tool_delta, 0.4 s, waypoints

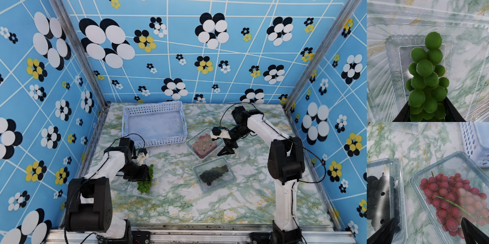R 168 809 483, -68 71 -18, -17 8 98, 89. L -171 853 335, 37 93 -1, 92 -37 -16, 35. Camera 900, 0 79 62, 100 -1 0

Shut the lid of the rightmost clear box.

R492502508500502501501 L501499508500498500507
